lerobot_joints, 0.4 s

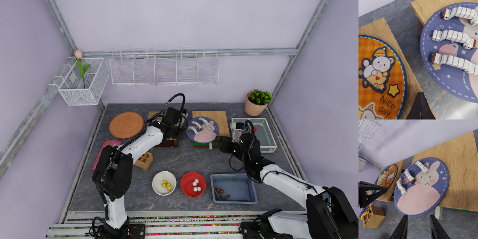R joints 20 73 34 17 -9 33, 360 -143 175, 80 46 -38, 20 -80 -56, 30. L joints -31 108 84 -27 1 0, 430 47 143, 53 -33 -78, -51 -86 1, 0. Camera -113 52 887, 64 0 -77, -2 -100 -1
{"right_j1.pos": 20.2, "right_j2.pos": 72.9, "right_j3.pos": 33.7, "right_j4.pos": 17.1, "right_j5.pos": -9.1, "right_j6.pos": 33.4, "right_grip.pos": 32, "left_j1.pos": -30.6, "left_j2.pos": 107.5, "left_j3.pos": 83.7, "left_j4.pos": -27.1, "left_j5.pos": 0.5, "left_j6.pos": 0.1, "left_grip.pos": 0}

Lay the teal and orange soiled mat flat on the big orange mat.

{"right_j1.pos": 36.6, "right_j2.pos": 79.5, "right_j3.pos": 27.4, "right_j4.pos": 43.8, "right_j5.pos": 21.2, "right_j6.pos": 55.7, "right_grip.pos": 32, "left_j1.pos": -29.9, "left_j2.pos": 108.5, "left_j3.pos": 82.2, "left_j4.pos": -24.5, "left_j5.pos": 1.4, "left_j6.pos": 1.4, "left_grip.pos": 0}
